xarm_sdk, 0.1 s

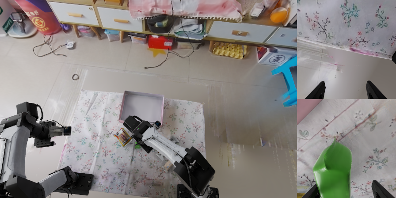R 214 -25 39, -1 -1 -100, -61 -80 2, 76. L 180 410 124, -1 0 -100, -97 -24 0, 62. Camera 70 -48 920, 41 3 -91, 10 -99 2
right.set_servo_cartesian([214.5, -25.1, 39.4, 179.0, 0.1, -37.3])
right.set_gripper_position(680)
left.set_servo_cartesian([179.7, 409.9, 123.7, 179.8, 0.3, -76.0])
left.set_gripper_position(559)

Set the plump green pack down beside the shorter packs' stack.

right.set_servo_cartesian([205.0, -39.3, 53.4, 179.9, -0.3, -37.5])
right.set_gripper_position(687)
left.set_servo_cartesian([179.9, 410.0, 123.6, 179.8, 0.3, -75.9])
left.set_gripper_position(567)
